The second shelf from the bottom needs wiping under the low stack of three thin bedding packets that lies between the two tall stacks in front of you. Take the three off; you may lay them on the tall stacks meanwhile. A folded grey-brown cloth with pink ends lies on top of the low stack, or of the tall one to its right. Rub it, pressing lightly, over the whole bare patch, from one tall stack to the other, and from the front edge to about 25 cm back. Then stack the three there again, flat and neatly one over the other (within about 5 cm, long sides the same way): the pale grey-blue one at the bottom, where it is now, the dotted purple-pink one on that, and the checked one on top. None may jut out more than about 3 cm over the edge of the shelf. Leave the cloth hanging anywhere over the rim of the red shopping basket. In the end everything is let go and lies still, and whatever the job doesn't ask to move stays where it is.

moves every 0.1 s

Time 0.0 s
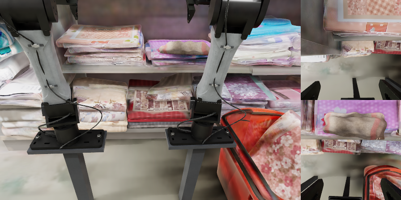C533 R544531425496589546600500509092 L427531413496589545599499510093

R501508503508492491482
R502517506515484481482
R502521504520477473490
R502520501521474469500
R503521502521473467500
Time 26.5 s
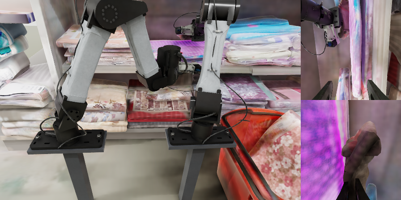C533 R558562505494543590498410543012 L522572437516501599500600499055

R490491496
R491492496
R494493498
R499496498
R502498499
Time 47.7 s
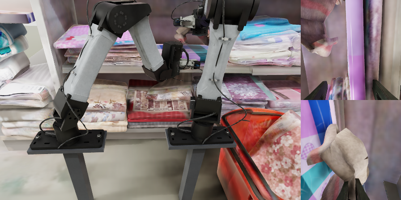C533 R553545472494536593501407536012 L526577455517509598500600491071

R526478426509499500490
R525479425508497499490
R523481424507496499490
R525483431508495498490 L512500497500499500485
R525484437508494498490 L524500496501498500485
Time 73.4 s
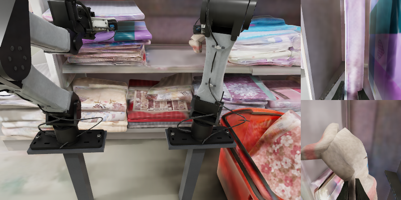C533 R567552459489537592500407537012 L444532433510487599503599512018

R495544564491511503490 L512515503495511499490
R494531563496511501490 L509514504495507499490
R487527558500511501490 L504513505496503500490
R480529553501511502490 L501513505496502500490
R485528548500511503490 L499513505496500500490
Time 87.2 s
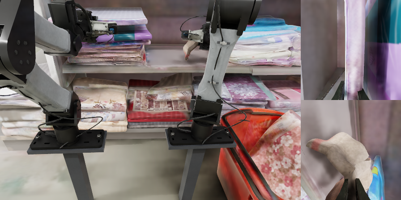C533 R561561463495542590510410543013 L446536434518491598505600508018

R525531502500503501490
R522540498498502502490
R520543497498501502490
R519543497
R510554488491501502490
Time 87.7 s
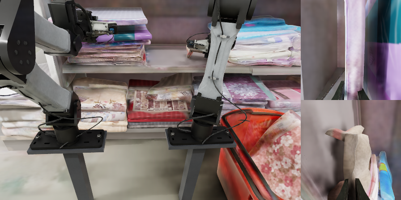C533 R567571465493538592512409539012 L446536434518491598505600508018

R508571478483505504490
R511564501483509502490
R516546530488511499490
R515544549487512499490
R512547553486512499490
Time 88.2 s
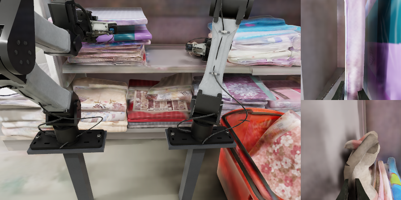C533 R567577478490541591511410541012 L446536434518491598505600508019

R505548552486510500490
R505551552486510501490
R505553552486509501490
R505556552485509501490
R507557529485509500490
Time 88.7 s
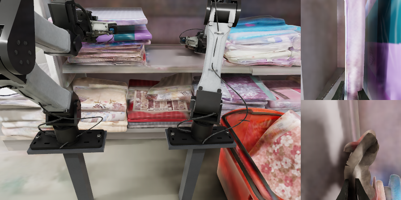C533 R565577506491541591511410542012 L446536434518491598505600508019

R509557506486509500490
R508557491485508501490
R508556489485508501490
R508557489485508501490
R508557488485507501490
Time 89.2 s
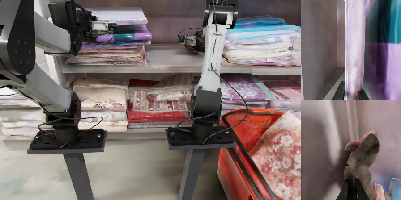C533 R564577509492541591512410542012 L446536434518491598505600508019

R508557488485507501490
R508557488486507501490
R521552488487509501490
R534548488488511501490
R534546464488511501490
R535544440488511501490
R535543418487511501490
R536540410487512500490
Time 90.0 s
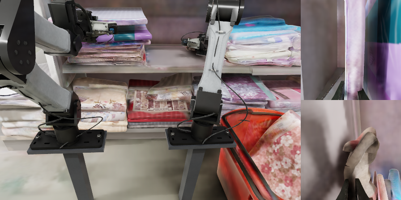C533 R567577495491540591512409541012 L446536434518491598505600508019

R534538411488512501490
R531536411488512501490
R527534412488511502490
R523532412489510502490
R518530413490509502490
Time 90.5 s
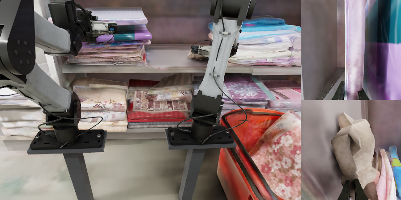C533 R575578464498542591515410542010 L446536434518491598505600508019

R511527416491506502491
R502502431495504497491
R494480444499503492492
R494467457502506488492
R499461465505509486492
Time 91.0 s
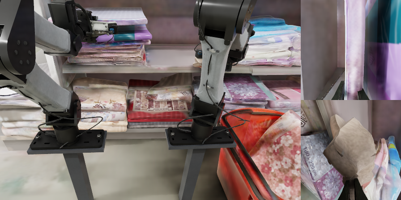C533 R575572439506544590513411543009 L446536434518491598505600508019

R515475469503521489492
R526494470500531493492
R536510470498541498492
R541515470498546501492
R543516468499549501492
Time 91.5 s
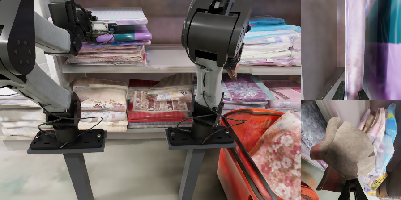C533 R583569430543542580521409536009 L446536434518491598505600508019

R545514467501551499492
R542521464501553499492
R539526461501553498492
R535530458501554497492
R532531457502554496492
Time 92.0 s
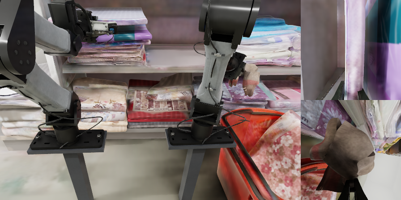C533 R596580420580545539539411523009 L446536434518491598505600508019

R529529458504553494492
R527521463507553490492
R519505475509538489492
R511492487511523489492
R505484494510512491492
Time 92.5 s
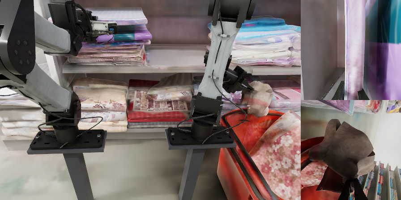C533 R603591410591541498542409504009 L446536434518491598505600508019

R503486498506507493492
R501490498503504495492
R501491499502503496492
R500493501501502497492
R500495501
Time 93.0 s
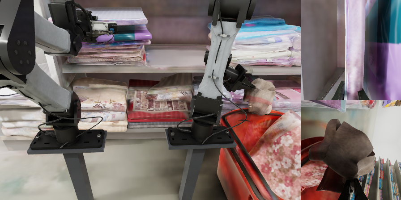C533 R604589410593538495538407499009 L446536434518491598505600508019

R500497501
hold
hold
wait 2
R499505509
R498509518
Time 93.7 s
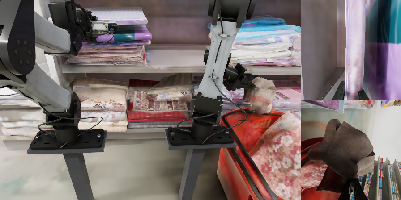C533 R603588412593537495537407499009 L446536434518491598505600508019

R499524515
R499536505
R500540495
R498541488497500501492
R497538482495500501492
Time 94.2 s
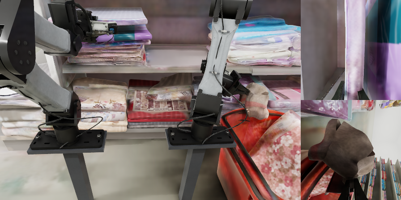C533 R604599416593535497535407495009 L446536434518491598505600508019

R498535480494500502492
R498531479494500502492
R499529479494500502492
R499523481494500503492
R500516483493500503492
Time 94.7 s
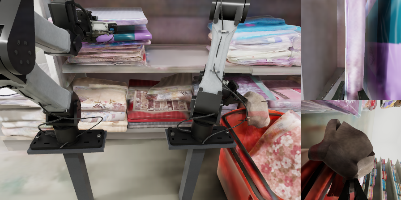C533 R603608413594535497535406496009 L446536434518491598505600508019

R500511487495500502492
R500510488496500502492
R500510487495500503492
R499510487495500503492
R499508491496500502492
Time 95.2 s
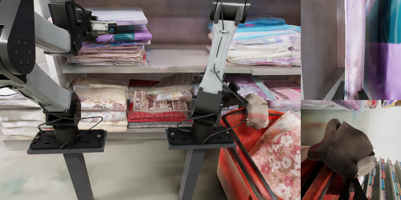C533 R603609411593535495535407498009 L446536434518491598505600508019

R499506496
R500503498
hold
hold
hold
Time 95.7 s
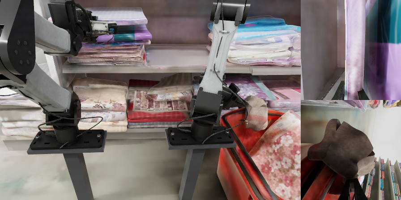C533 R603610410593536495536407500009 L446536434518491598505600508019

hold
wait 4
R500500500501500500529
R500500501501500500529
R500500500500500500520
hold
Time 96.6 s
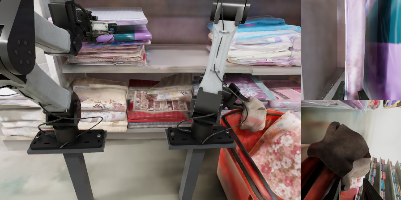C533 R603610410593537496537407499036 L446536434518491598505600508019

hold
hold
R487495500500501500510
R474490500500501500510
R468478506506500499505 L527499503500500502490
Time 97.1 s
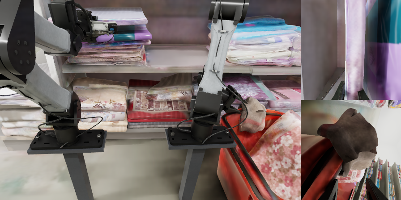C533 R598611406591540492540409510045 L447536434518491598505600508019

R469470515514499498500 L554498505499500504490
R482456520524497505540 L572497507500499506490
R492446524530493512540 L571493509501496507490
R503439525533487521526 L561491511502491508490
R508443520529480528508 L556491513502488508490
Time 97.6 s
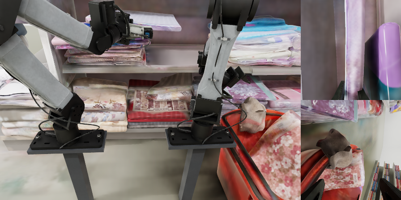C533 R594592411586551510552416485090 L481537436529495596497600506019

R515448522525473531500 L556494513502487509490
R518446533525468531500 L559497512501489510490
R526439544526464530500 L562502511500491511490
R529436547526461528500 L564505511500492512490
R531434550524461525500 L563509510500493513490
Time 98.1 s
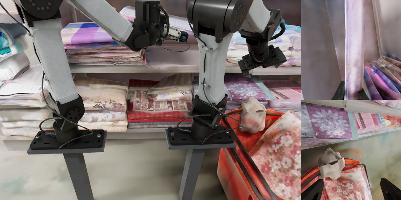C533 R611571414554573542584449481091 L511538441524498597483598506019

R530433550523462523500 L560513509500494514490
R528426550521465519500 L553521509499494513490
R529420548520468516500 L548528509498495513490
R525415547518472512500 L537537509498495511490
R524415544517476509500 L530543508498496508490
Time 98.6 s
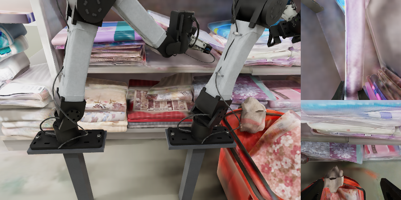C533 R626546429510576564599484505091 L533548446521503598470595504019

R514438532514483502500 L521547508499497502490
R506464521513489497500 L516547508499497498490
R496483509508493498500 L510548508499497492490
R494487505506495499500 L508549508498498488490
R495491504504496500500 L505549508498498484490
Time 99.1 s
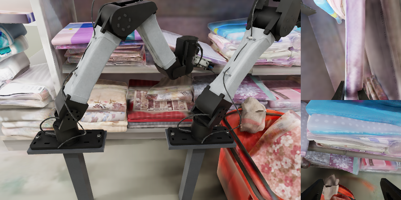C533 R630535435503570571598483513091 L539568450520500598477597505019

R495492503504497500500 L504548507497499483490
R497494503503498500500 L502543507496499485490
R498496502 L499537508495499486490
R499497501 L498530509495499488490
R500498500 L498526509495499490490
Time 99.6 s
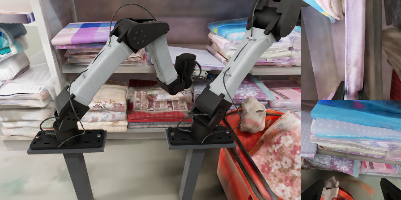C533 R629534435501568573597483515091 L541583452519500598496600501019

L498520506496499494490
L497516503497500497490
L497513501497500500532
L497512500497500501532
L497514500497500503523
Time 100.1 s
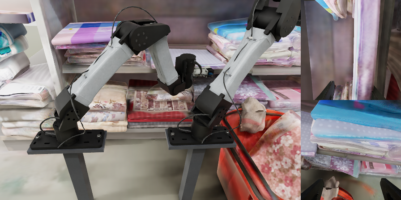C533 R629534435501568573597483515091 L541582454518497598504600502049

L496521499495500505500
L496521498495500505500
L496519498496500504500
L497516479497500503540
L498515460497500503540
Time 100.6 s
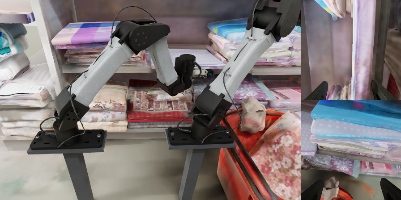C533 R629534435501568573597483515091 L541584452518499598504600501079

L490511450497500505523
L480501449498499504500
L464470457
L452450464502497496500
L442445467503497496500
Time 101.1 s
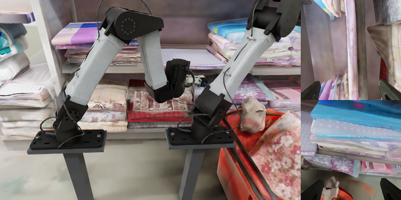C533 R629534435501568573597483515091 L528581433520504598497600497092

L438449469502498496500
L434457472502498498500
L432462475502499498500
L428470482503499499500
L427474485503500499500
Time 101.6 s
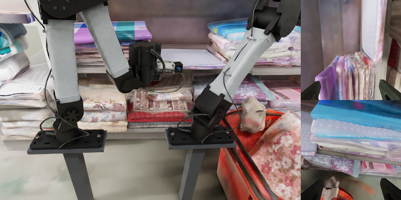C533 R629534435501568573597483515091 L498564422516500599503600500092

L428480488504501500500
L429481489505503500500
L432485492505504501500
L437484492505506500500
L451485497505508499500
